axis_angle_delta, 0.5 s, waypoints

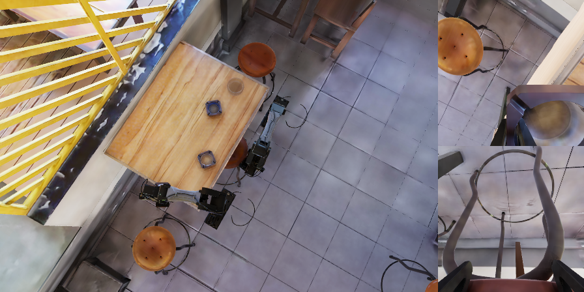R 22 -52 -307, 33 -3 -94, 5 100 -1, 91. L 285 420 68, 19 13 -97, 51 -86 -1, 12. Camera -44 398 1789, 12 -21 -97, -86 -50 0

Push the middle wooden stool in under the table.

right position: 4.3 -1.0 0.3; rotation: 0.06 -0.63 0.78 8.4; gripper: 9.2
left position: 1.9 -8.1 0.1; rotation: 0.00 -0.13 -0.99 15.7; gripper: 0.0
